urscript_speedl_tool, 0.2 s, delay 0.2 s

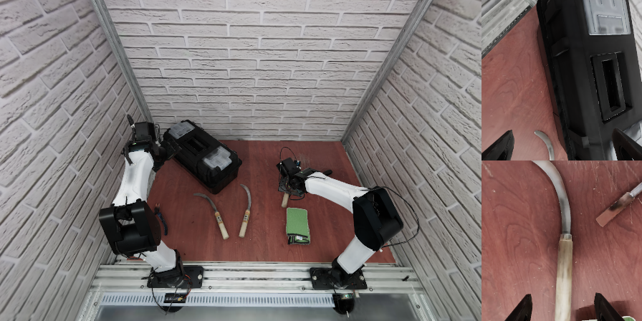R 241 786 484, 12 89 44, 96 1 -28, 59. L -297 639 549, 4 79 61, 74 -43 52, 95. Camera 878, 1 77 64, 100 -2 0

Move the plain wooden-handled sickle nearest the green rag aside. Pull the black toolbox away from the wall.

speedl(in_tool([0.000, 0.000, 0.000, 0.01, -0.02, 0.01]), a=5) # right
rq_move(98) # right
speedl(in_tool([0.007, 0.049, 0.038, -0.01, -0.10, -0.14]), a=5) # left
rq_move(0) # left
